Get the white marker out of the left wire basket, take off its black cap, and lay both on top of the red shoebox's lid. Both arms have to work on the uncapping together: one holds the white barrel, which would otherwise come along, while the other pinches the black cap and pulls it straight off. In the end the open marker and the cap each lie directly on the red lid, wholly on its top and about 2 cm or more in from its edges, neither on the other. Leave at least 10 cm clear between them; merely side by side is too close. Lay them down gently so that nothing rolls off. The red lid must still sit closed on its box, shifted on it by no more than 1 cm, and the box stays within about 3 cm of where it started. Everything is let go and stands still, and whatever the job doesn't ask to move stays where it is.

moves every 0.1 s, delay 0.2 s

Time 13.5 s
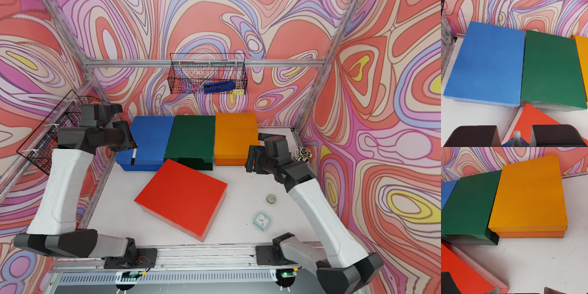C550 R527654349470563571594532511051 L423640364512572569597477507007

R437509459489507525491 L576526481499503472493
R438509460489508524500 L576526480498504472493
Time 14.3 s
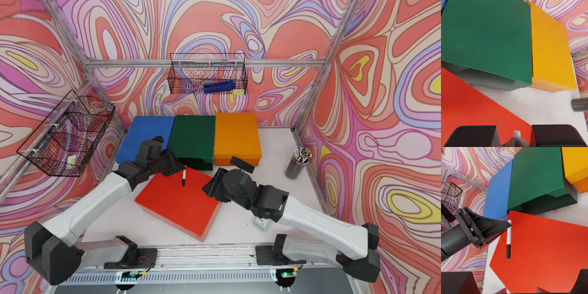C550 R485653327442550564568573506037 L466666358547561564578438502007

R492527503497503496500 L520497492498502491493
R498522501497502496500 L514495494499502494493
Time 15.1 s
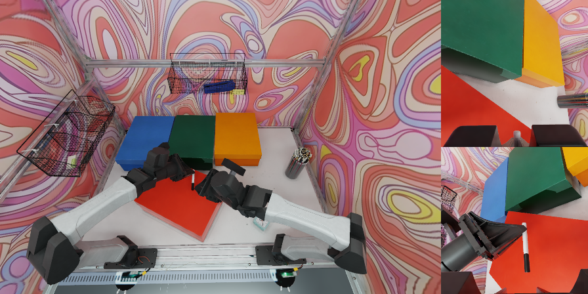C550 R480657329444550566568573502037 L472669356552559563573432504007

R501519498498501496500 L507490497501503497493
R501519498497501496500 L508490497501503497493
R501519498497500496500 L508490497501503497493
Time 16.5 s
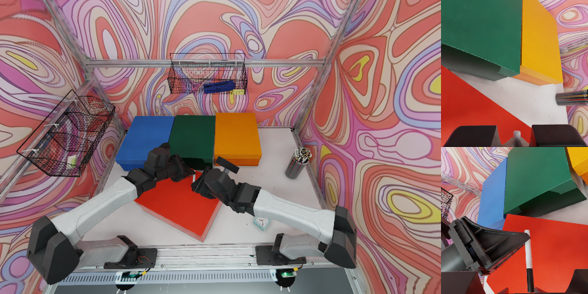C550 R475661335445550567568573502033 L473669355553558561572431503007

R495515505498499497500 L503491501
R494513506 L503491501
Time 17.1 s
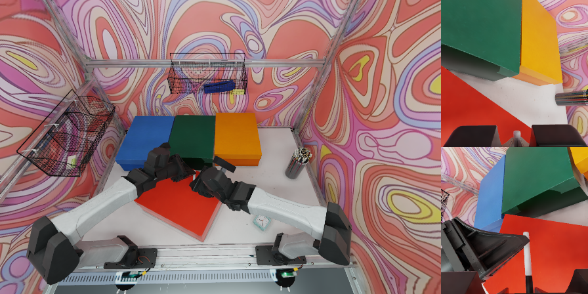C550 R473665337445552566570572501033 L473669355553558561572431503007

R498505502 L501493501
R498505502 L501493501
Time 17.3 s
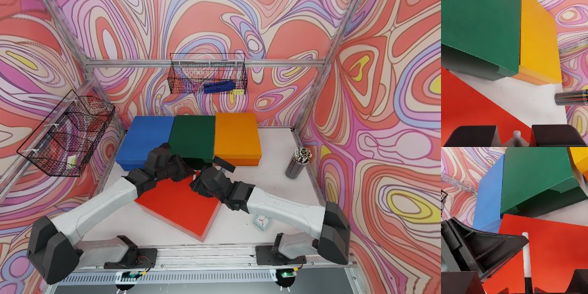C550 R473665337445552566570572501033 L473669355554558561572430503007

R498505502 L501493501
R498505502 L501493501
R498504502 L501493501
R498502501 L501493501
L501493501
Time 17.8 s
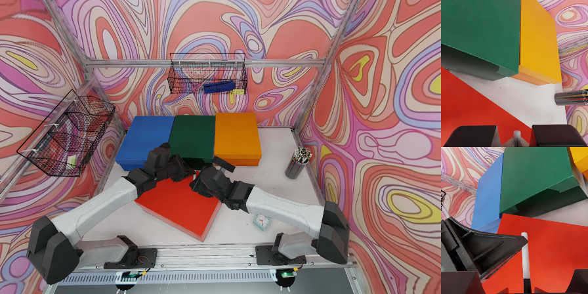C550 R473666337446553565571571501033 L473669355554558561572430503007

L501494501
L500497500
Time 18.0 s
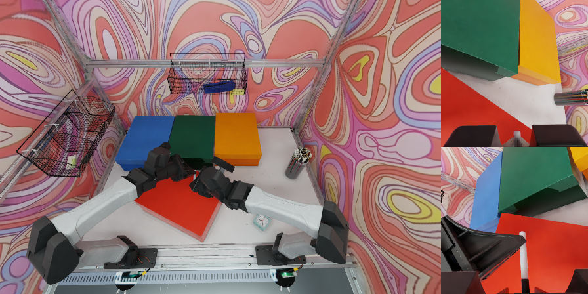C550 R473667337446553565571571501033 L474668355554557562571430502007

L500498500
L500498499
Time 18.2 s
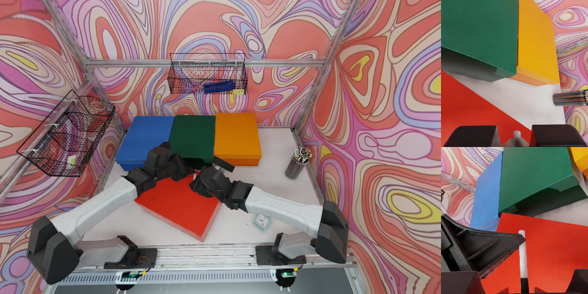C550 R473666337445553565571571501033 L474667355554557562571430502007

hold
hold
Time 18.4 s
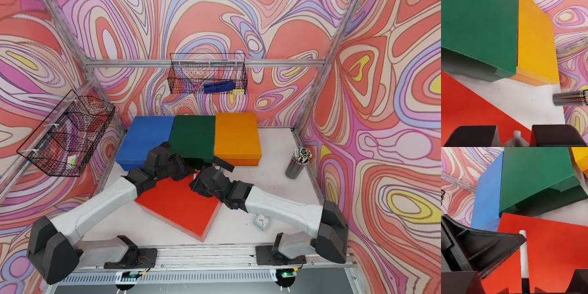C550 R472666337445553565571571501033 L474667355554557562571430502007

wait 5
R502502500500500500486
R504504500500500500486
R505505500500500500478
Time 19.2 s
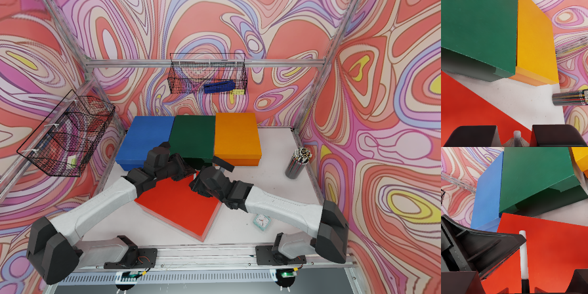C550 R472666338445553565570571501021 L474667355554557562571430502007

R504505498500500499484
R505507497499500499491 L500502500
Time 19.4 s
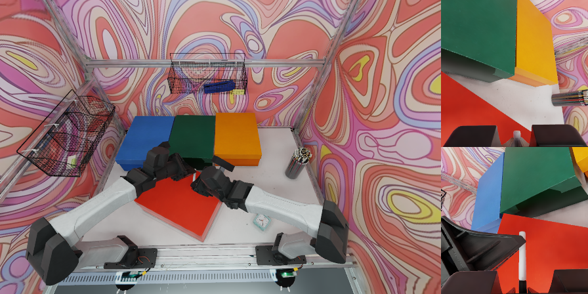C550 R472665338445552565570572502009 L474666355554556563571429502007

R505507497500500499492 L500502500
R505507497500500498492 L500502500
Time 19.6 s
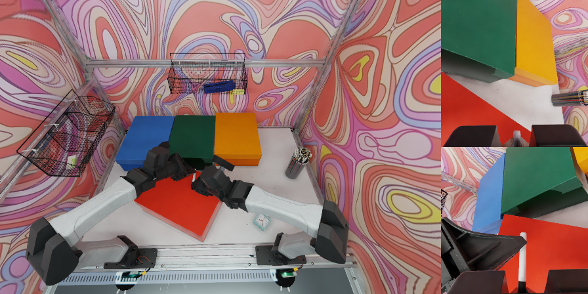C550 R472665338445552565570572502008 L474666355554556563571429502007

R505507491 L500502502
R505507485 L500502503
R506507478 L500502506
R506507470 L500502508
R506507465 L499503511
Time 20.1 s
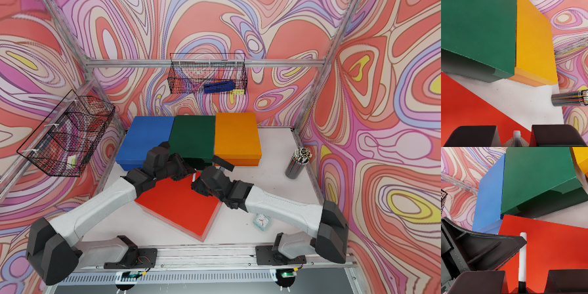C550 R472665338446552567570571502008 L474666355555556562570429501007

R504509460497497500492 L497504515
R502510455496495500492 L494506520500496503493
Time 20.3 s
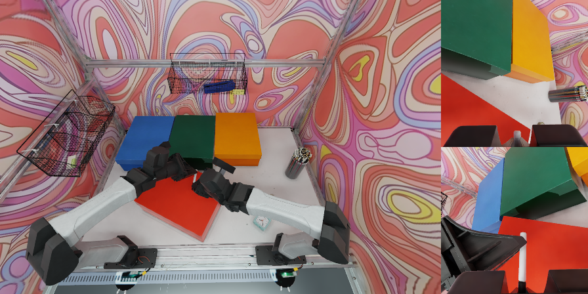C550 R474665336449550570571571501008 L476665353559555559569427499007

R500511450495493500492 L491507525501493504493
R497511447494490501492 L487507530502490505493
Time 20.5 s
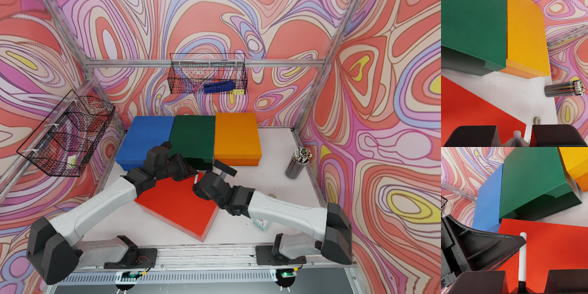C550 R475665335452549573571570499008 L478665352563555555567426497007

R498510454495492501492 L488506527502492505493
R507512479497498497492 L488507516501497507493
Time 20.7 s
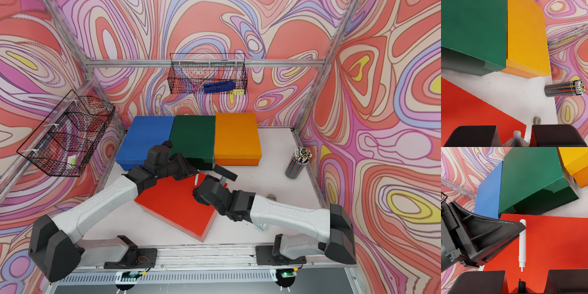C550 R472665325446551567571571504008 L476665356559555559569427500007

R510514492499499492492 L482510512502499510493
R512515504501498485492 L470514510503502517493
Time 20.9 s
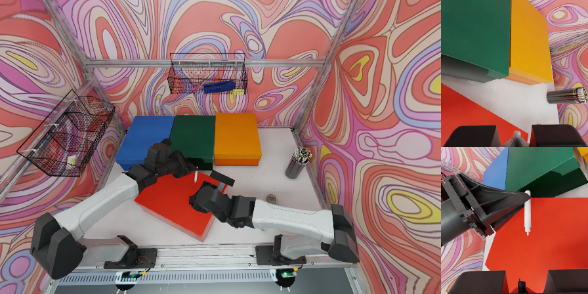C550 R472665321444552564571571505008 L475665358558555560569428500007

R510514509503495480492 L462518509504504523493
R507512515505492476492 L455517509506507528493
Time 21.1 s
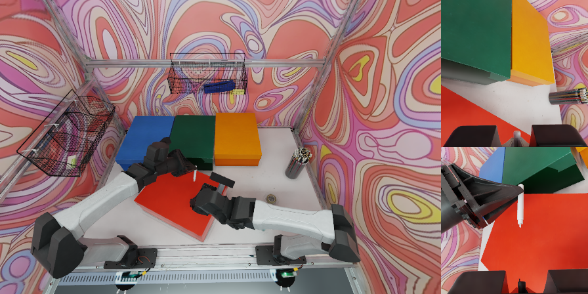C550 R474668320447557563575566504008 L472666358555558559573432499007

R506511516506489473492 L451516509508509532493
R507512516506488471492 L447517510508511534493
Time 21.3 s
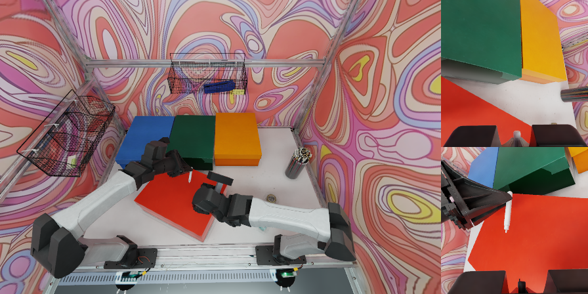C550 R475670323453562563583556507008 L467668358551564558580440496007

R507512516506487470492 L445517510509512535493
R508512516505488472492 L446517511508511534493
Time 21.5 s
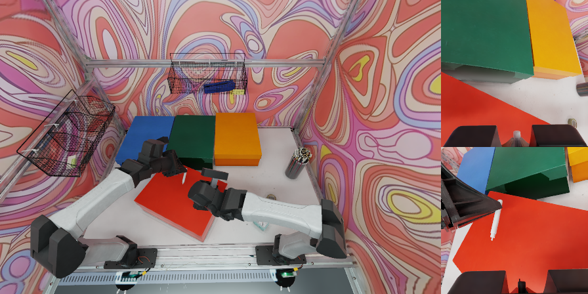C550 R476671326460568562590542513008 L460670358544570557588453490007

R508512517506488473492 L447518509507511534493
R508513515506490476492 L452518508506510531493
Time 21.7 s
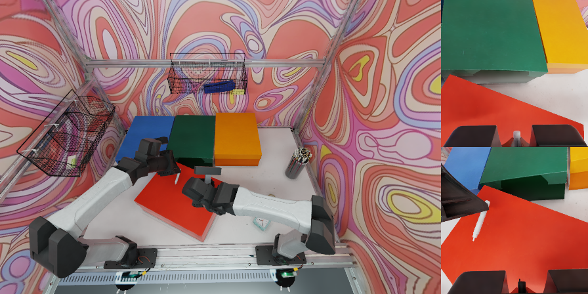C550 R476673328467572560594527519008 L452672358537573557593467482007

R509514514506491478492 L456518507505508528493
R509518511505494483492 L465525505503505521493
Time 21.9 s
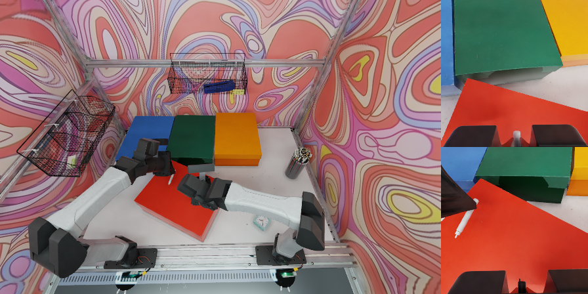C550 R477675330472575560596515525008 L446673359530576558595481476007

R509521509504496488492 L472532501500503516493
R508519506503499493492 L479534498498501511493
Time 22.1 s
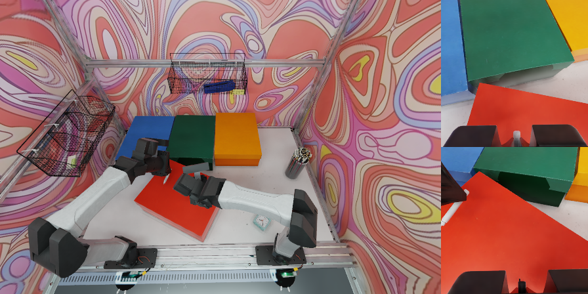C550 R477678332476577560595506530008 L443674361525576561595491472007

R509519503502500494492 L484530497497500508493
R513523500501501493492 L486525497498499506493
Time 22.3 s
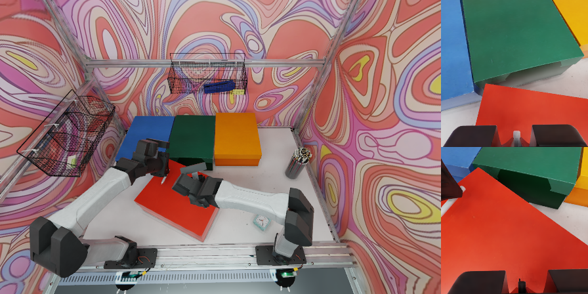C550 R476679333476576560595505531008 L441677361523576561595495470007

R513524499500501493492 L487525497497498505493
R513521499500501494492 L487522496497498505493
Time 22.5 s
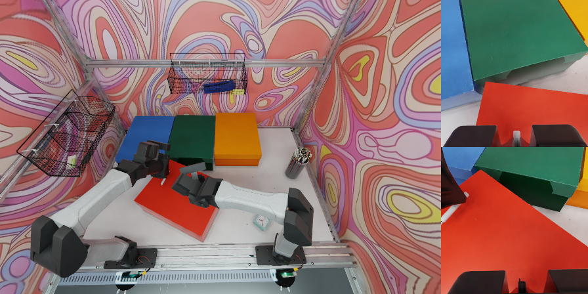C550 R476680334476575561595505532008 L441679361523576561595496469007

R512517499500501494492 L487518496497498505493
R512515499500501494492 L488516497497498505493
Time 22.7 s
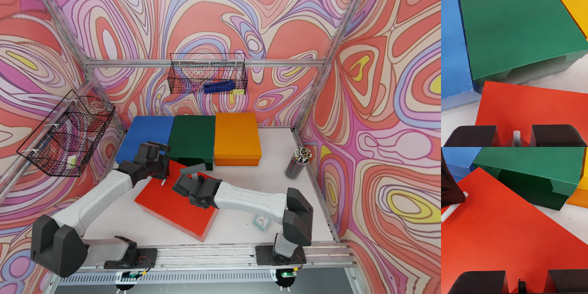C550 R476682334476575561595504532008 L440681361523576561595497469007

R512514499500501494492 L488515497497498505493
R512514499500501494492 L488515497497498505493
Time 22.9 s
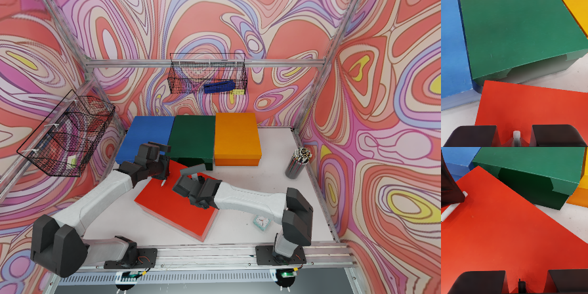C550 R476682334476576561595504532008 L440681361522576561595497469007

R512514499500501494492 L488515497497498505493
R512514499500501494492 L488515497497498505493
R512514499500501494492 L488515497497498504493
R510511499500501495492 L490513497497498504493
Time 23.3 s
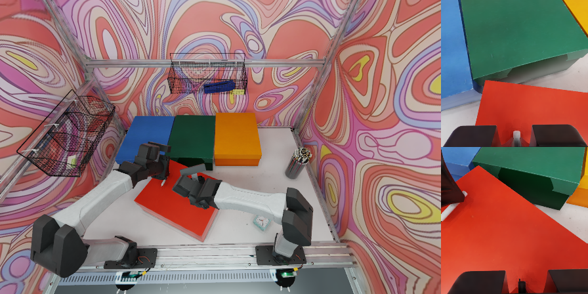C550 R477682334477576561595503532008 L440682361522576561595498469007

R506507500500501497492 L492511497497499503493
R504503500 L493511497498499503493
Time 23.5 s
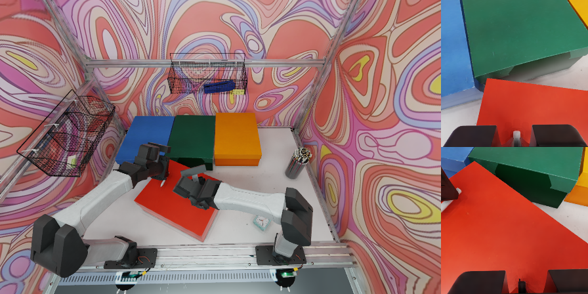C550 R478684333479576561595501531008 L439682361521577561595498470007

R503502500 L493511497498499503493
R503502499 L493511497497499503493
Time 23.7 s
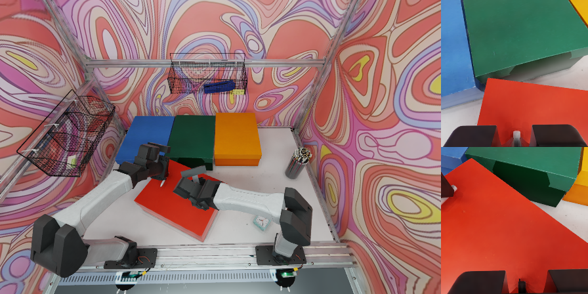C550 R478685333480576561595500531008 L439682361521577561595498470007

R503502499 L493510498498499503493
R503502499 L493510498498499503493
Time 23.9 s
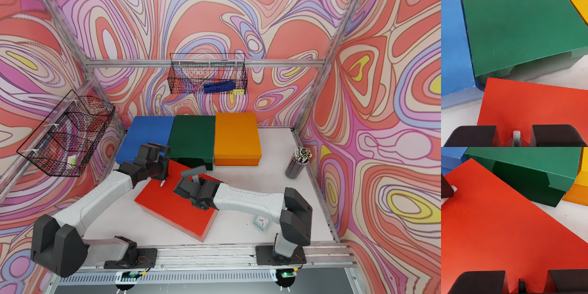C550 R478685333480576561595500531008 L439683361521577561595498470007

R503502499 L493510498498499503493
R503502499 L493510498498499503493
R502502499 L493510498498499503493
L494508498498499502493
